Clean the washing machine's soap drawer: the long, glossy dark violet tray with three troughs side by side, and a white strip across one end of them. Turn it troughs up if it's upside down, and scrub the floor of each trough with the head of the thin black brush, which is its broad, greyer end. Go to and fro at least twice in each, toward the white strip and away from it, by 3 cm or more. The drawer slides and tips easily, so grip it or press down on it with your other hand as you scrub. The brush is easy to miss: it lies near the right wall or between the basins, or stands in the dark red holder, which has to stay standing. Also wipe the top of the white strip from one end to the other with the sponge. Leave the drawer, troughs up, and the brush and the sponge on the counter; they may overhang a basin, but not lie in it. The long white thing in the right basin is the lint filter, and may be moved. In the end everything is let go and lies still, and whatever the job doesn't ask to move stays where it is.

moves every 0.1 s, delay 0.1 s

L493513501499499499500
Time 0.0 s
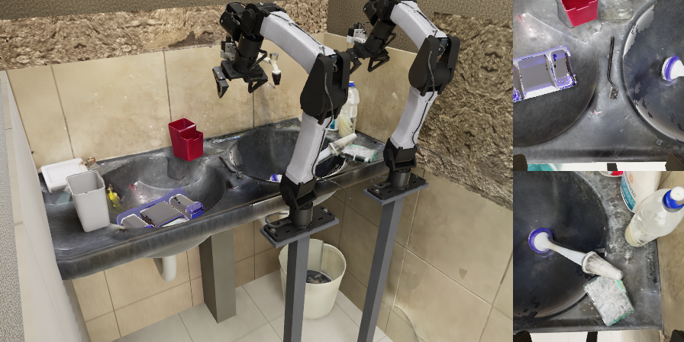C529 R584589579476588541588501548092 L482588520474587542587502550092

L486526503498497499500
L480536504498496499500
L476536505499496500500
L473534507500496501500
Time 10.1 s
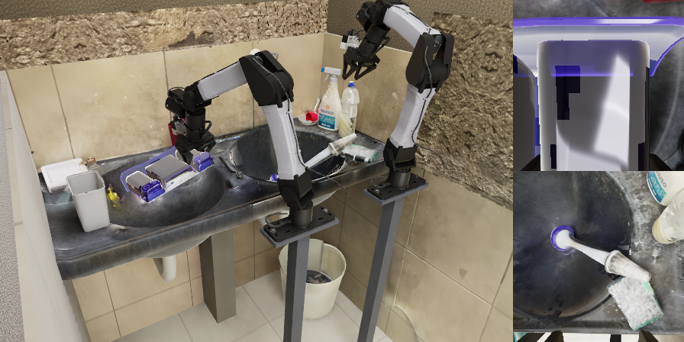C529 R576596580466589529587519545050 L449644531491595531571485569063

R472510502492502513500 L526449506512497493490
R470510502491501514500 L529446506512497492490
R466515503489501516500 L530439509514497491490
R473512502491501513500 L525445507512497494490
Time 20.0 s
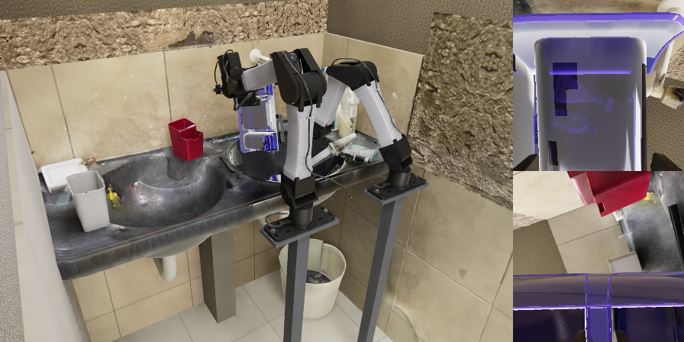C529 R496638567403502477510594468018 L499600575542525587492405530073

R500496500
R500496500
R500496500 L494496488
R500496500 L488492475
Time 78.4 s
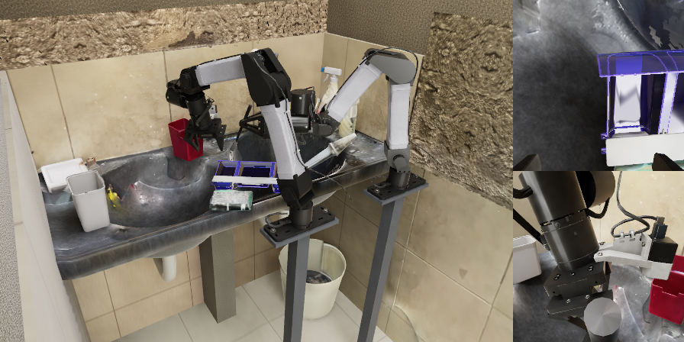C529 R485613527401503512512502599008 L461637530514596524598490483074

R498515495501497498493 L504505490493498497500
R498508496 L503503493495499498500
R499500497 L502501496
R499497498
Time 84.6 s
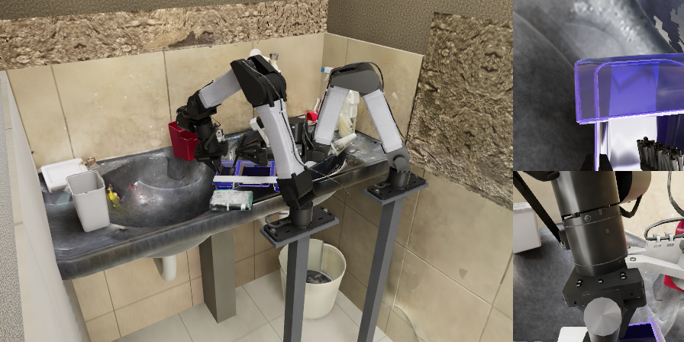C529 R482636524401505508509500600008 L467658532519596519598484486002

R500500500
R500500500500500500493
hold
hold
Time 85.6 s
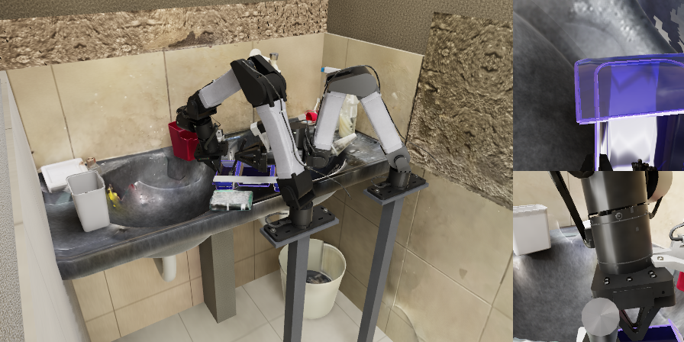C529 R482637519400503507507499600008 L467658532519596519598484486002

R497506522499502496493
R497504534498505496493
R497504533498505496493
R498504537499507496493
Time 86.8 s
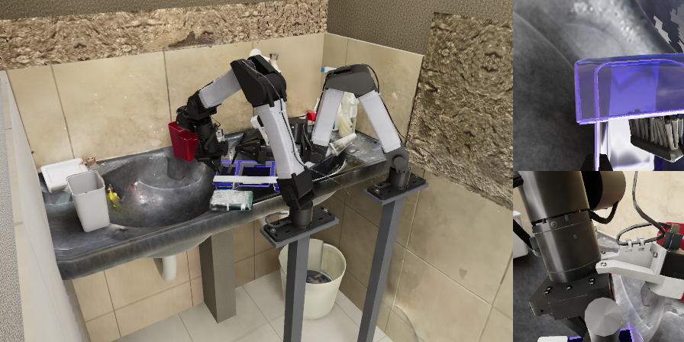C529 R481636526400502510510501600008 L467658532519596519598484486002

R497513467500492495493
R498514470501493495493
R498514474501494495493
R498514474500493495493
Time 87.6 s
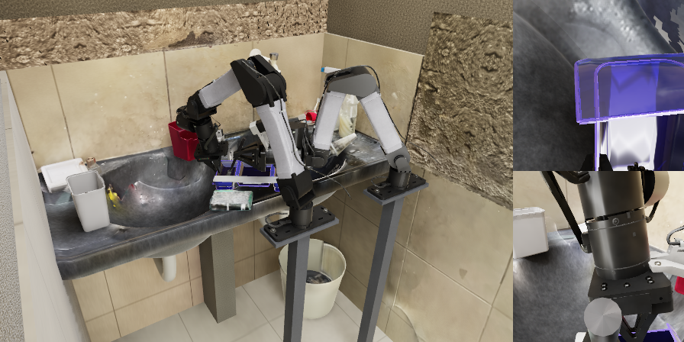C529 R481636520400502508508499600008 L467658532519596519598484486002

R501507531499504496493
R501506531499504496493
R500504530499504496493
R500504529499505496493
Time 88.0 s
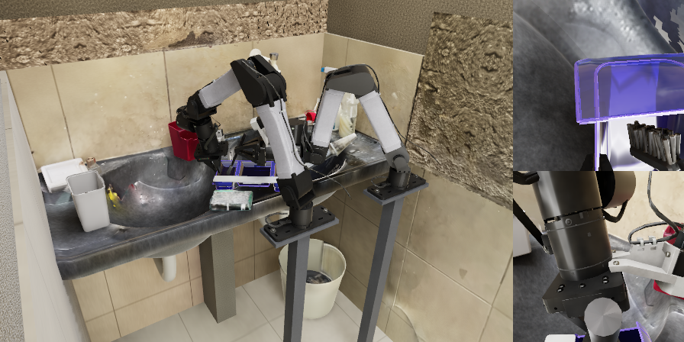C529 R481636529401502512512500599008 L467658532519596519598484486002

R499504527499505495493
R497506504499501495493
R496508488500498495493
R496510473500494495493
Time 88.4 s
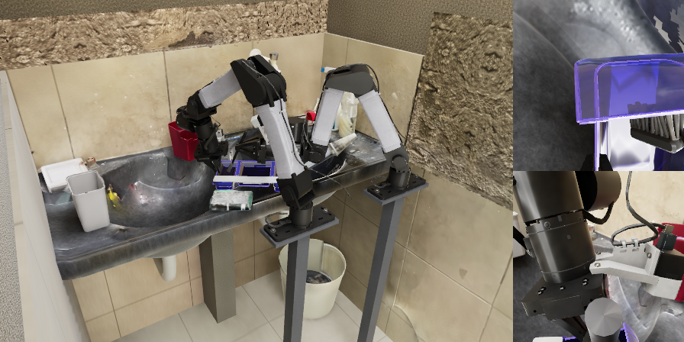C529 R482636532401502513513501599008 L467658532519596519598484486002

R496512462500492495493
R496512464500492495493
R497512466500492495493
R498513469500493495493
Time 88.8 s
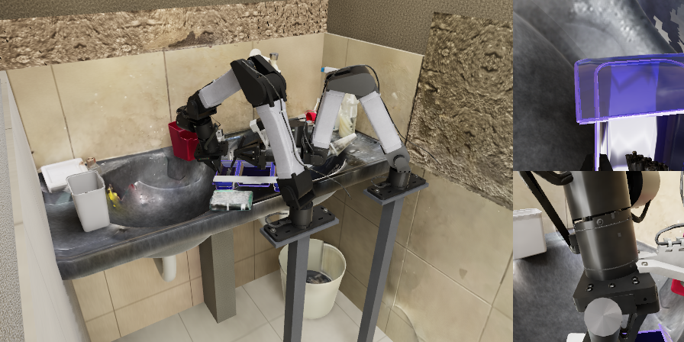C529 R481636520400502505505500600008 L467658532519596519598484486002

R498514475500494495493
R498514475500493495493
R499512490499495495493
R500511506499498496493
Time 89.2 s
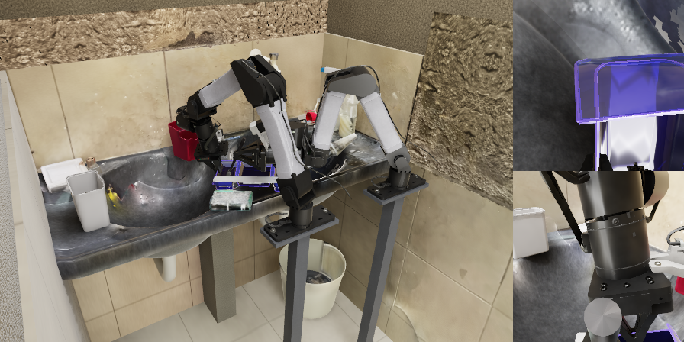C529 R481636519400502507507499600008 L467658532519596519598484486002

R501509520499501496493
R501507532499504496493
R501507531499504496493
R501506530498504496493
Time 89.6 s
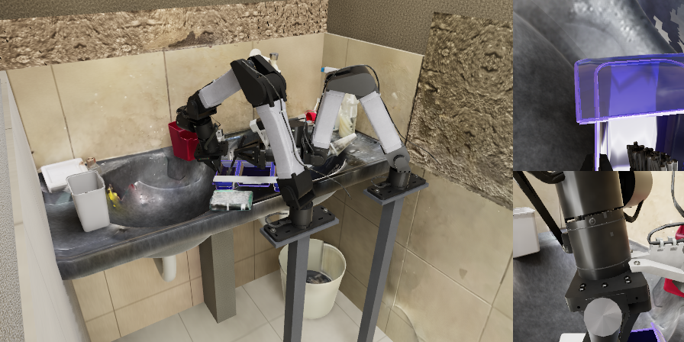C529 R481636527401502512512499599008 L467658532519596519598484486002

R500504530499504496493
R500504529499505496493
R499504527499505495493
R498506505499501495493
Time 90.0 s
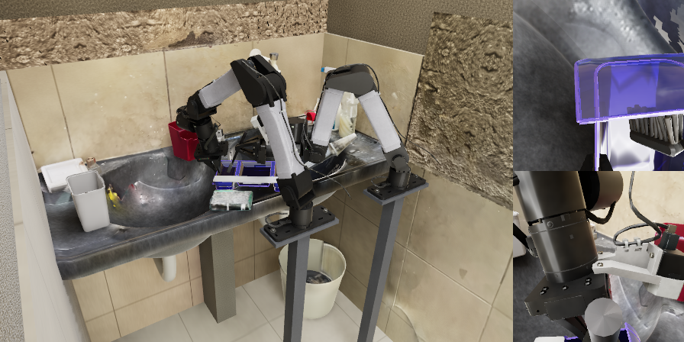C529 R482636532401502513513501599008 L467658532519596519598484486002

R497508487500498495493
R496510473500494495493
R496511462500492495493
R496511464500492495493
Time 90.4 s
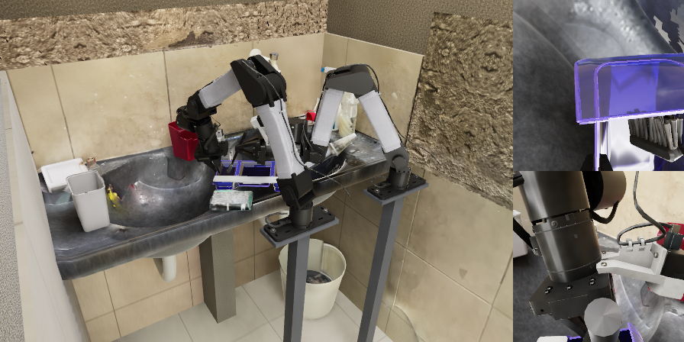C529 R481636527401502510510500600008 L467658532519596519598484486002

R498512467500492495493
R498513469500493495493
R499513474500494495493
R499513475500494496493
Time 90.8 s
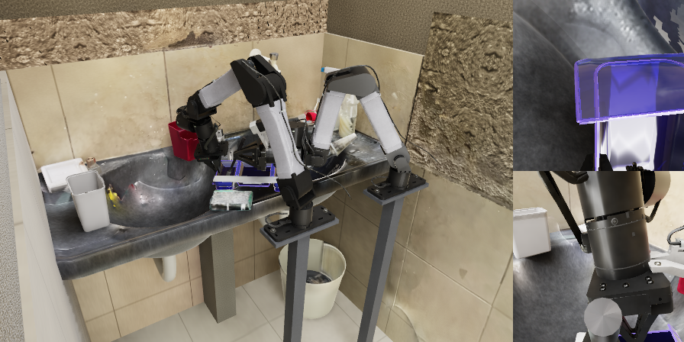C529 R481636520400502507507499600008 L467658532519596519598484486002

R499512491499496496493
R500510507499498496493
R500509510499498496493
R501500510499499496493
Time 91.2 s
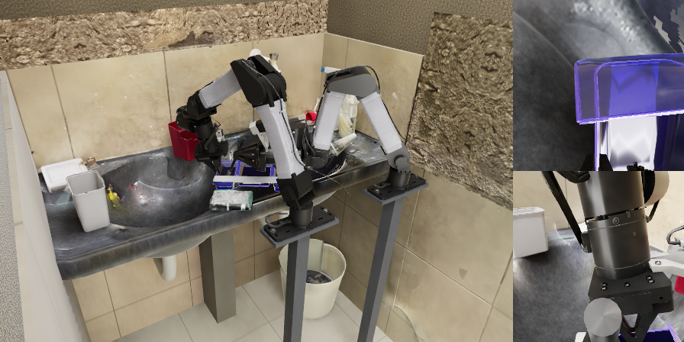C529 R481636520400502508508499600008 L467658532519596519598484486002

R502490512499500496493
R504478509499499496493
R506468509499500497493
R508460505
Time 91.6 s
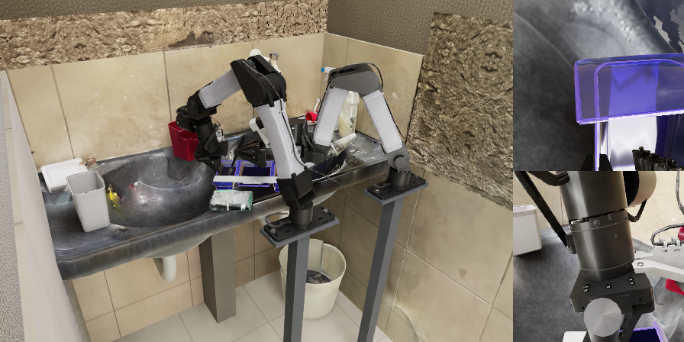C529 R482632524401504510510499599008 L467658532519596519598484486002

R510462500499498498493
R519478498498498493493
R527492497498498490493
R521503498498498490493
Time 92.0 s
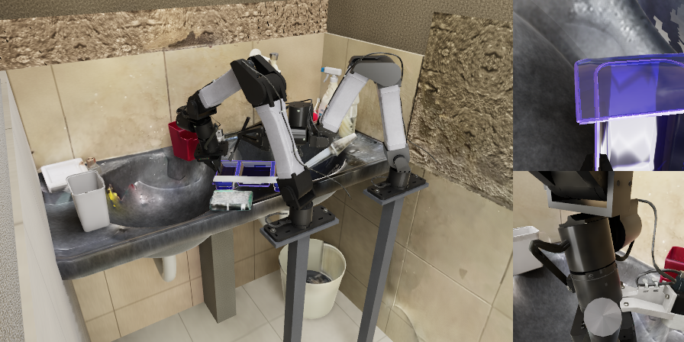C529 R486620524401504510510499600008 L467658532519596519598484486002

R520505498498498490493
R519504498498498490493
R522502498498498491493
R516497499498498494493
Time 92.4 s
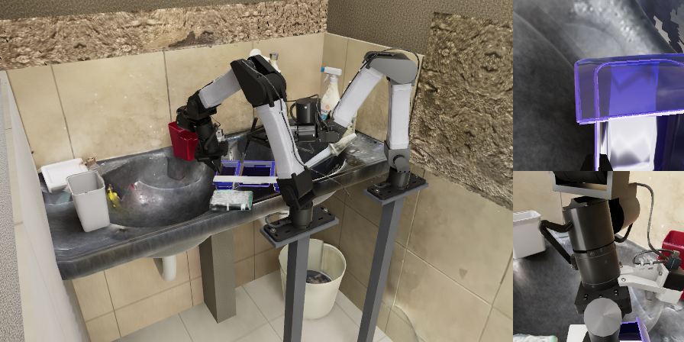C529 R493622523401512510510499600008 L467658532519596519598484486002

R513499499498498495493
R512502499498498494493
R513501498498498495493
R513498498499498496493
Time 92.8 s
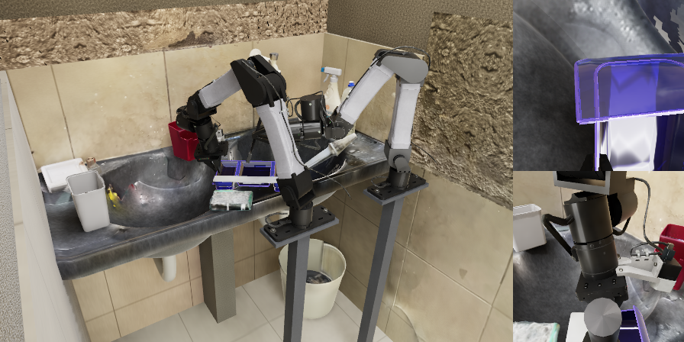C529 R496622523402516510510499600008 L467658532519596519598484486002

R512497498499498496493
R512498498498498496493
R511498499498498496493
R509499499499498497493
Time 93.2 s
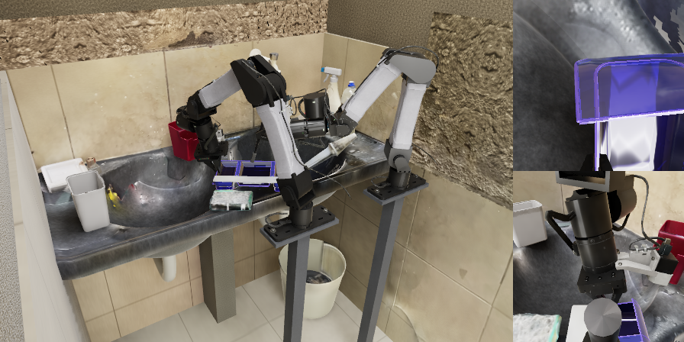C529 R499621523402517510510499600008 L467658532519596519598484486002

R506500499499498497493
R504500499499498498493
R504498499
R503497499
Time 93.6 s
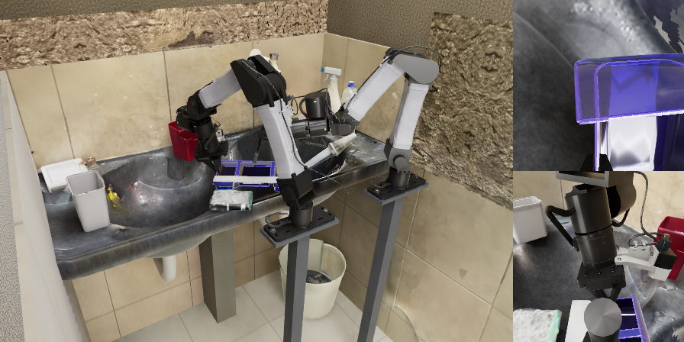C529 R500621523402519510510499600008 L467658532519596519598484486002

R503497499
R503497499
R502498499
hold
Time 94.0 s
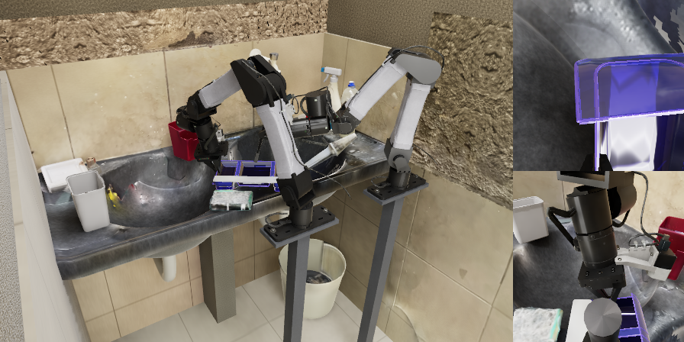C529 R500620523402519508508499600008 L467658532519596519598484486002

hold
hold
R500503500
R500505500
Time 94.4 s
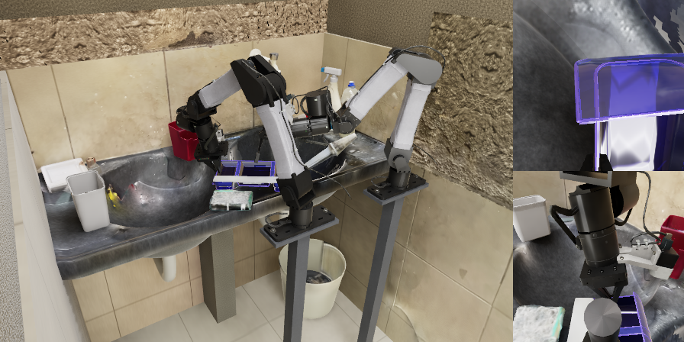C529 R501621522402520508508499600008 L467658532519596519598484486002

R500507500
R498507501
R497507501
R496507501
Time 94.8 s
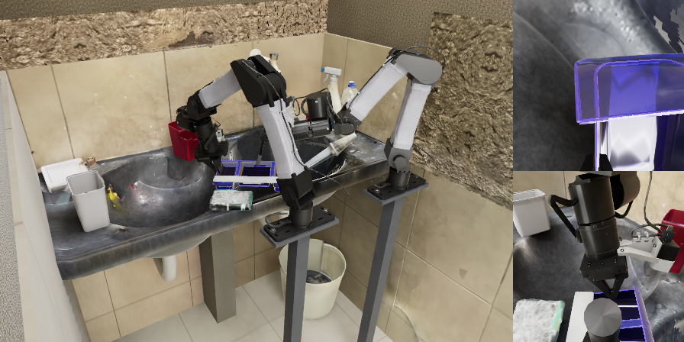C529 R501623522403522507508500600008 L467658532519596519598484486002

R496508501
R496507501
R496506501
R496507501
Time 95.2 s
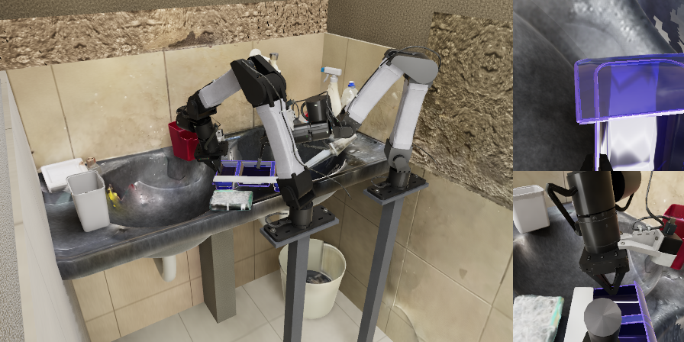C529 R502626522403522507508500600008 L467658532519596519598484486002

R496507501
R496506501
R497506501
R496506501500501503493
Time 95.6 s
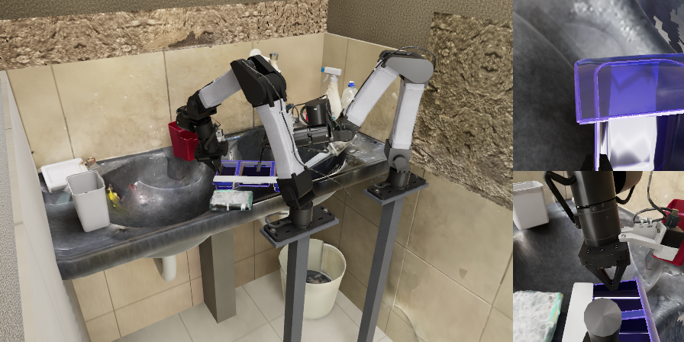C529 R501629522403522507508500600008 L467658532519596519598484486002

R496506501
R497507501
R497507501
R497507501500501503493
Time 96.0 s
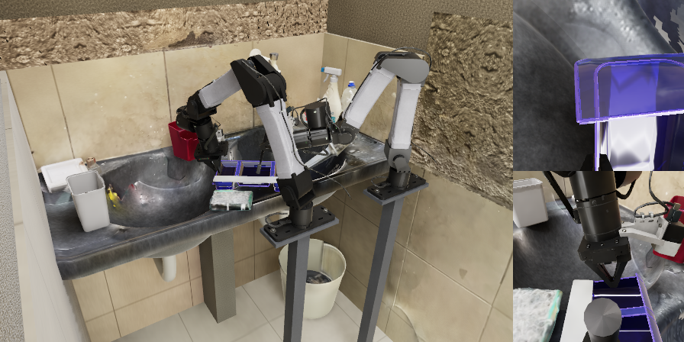C529 R501631522403522508508500600008 L467658532519596519598484486002

R497507501
R497507500500500503493
R497506501500500503493
R497507501500500503493
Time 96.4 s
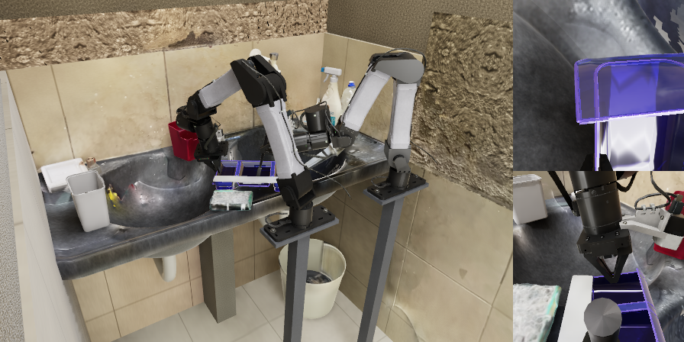C529 R501634522403522507507500600008 L467658532519596519598484486002

R500500500500500500493
hold
hold
hold
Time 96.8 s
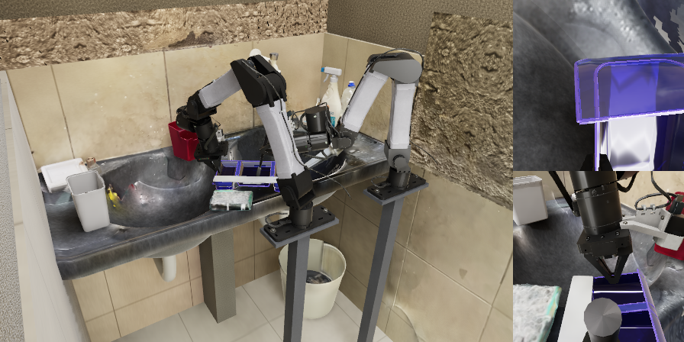C529 R501634522403522507507500600008 L467658532519596519598484486002

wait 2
R497506486500497502493
R495513473500493503493
R495512475500494503493
R497512472500493502493
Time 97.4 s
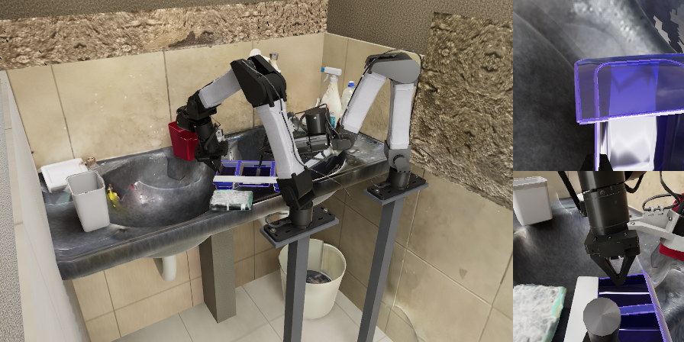C529 R500634518402519504504499600008 L467658532519596519598484486002

R499512471499493500492
R500511491499498499492
R501509507498501499492
R501507522498504499492
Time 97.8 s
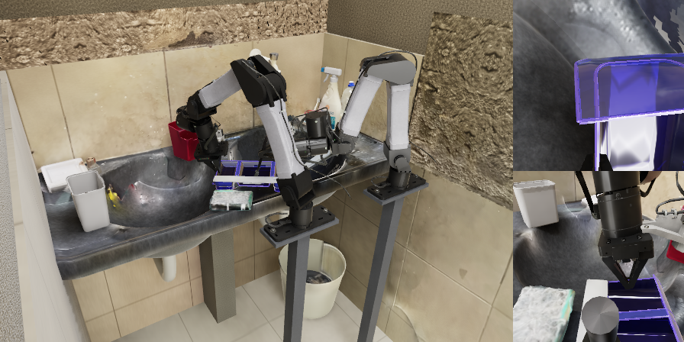C529 R500635517402518504504498600008 L467658532519596519598484486002

R502506534498507499492
R502506532498508499492
R502505533499509498493
R501505535500510498493
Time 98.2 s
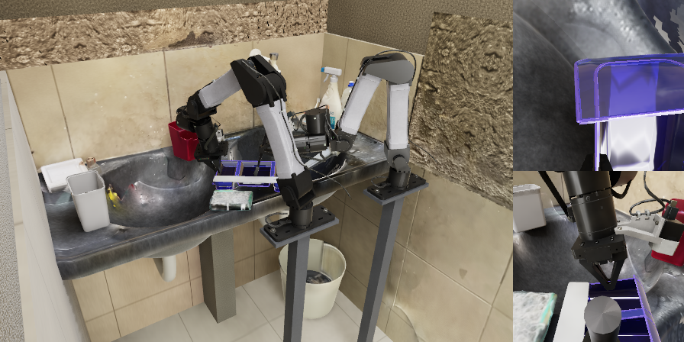C529 R500634525402517509509500600008 L467658532519596519598484486002

R501505534500510497493
R500505530500510497493
R499507504501503497493
R498509487502499497493
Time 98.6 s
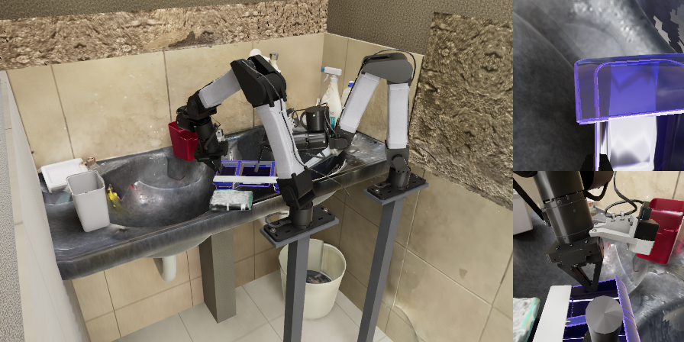C529 R501633530402517512513502599008 L467658532519596519598484486002

R498511472502495497493
R498512460502492497493
R499512465501492497493
R499513469501494498493
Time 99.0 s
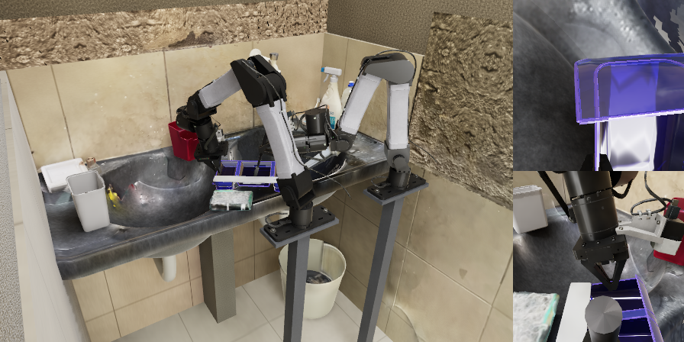C529 R500634520402517504504502600008 L467658532519596519598484486002

R499513470501494498493
R499513472501494498493
R500513474501494498493
R500511490500496498493
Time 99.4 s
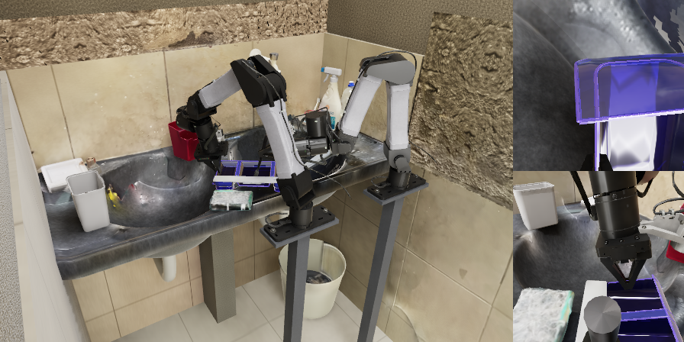C529 R500634517402517505505499600008 L467658532519596519598484486002

R501509506499500498493
R502508520498503498493
R502506532498506498493
R502506532499508498493
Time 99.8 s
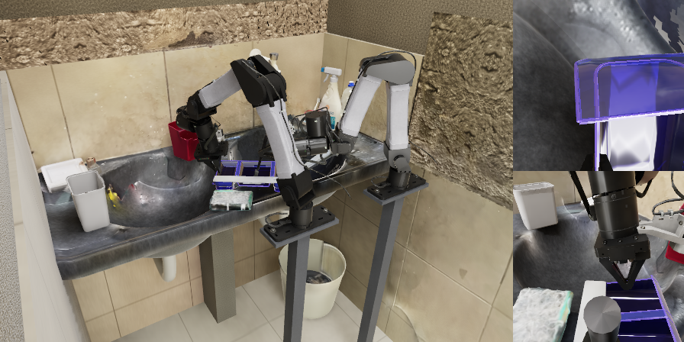C529 R500634521402517505505500600008 L467658532519596519598484486002

R502505535500510498493
R502505538500511497493
R502505536501511497493
R501505531501510497493
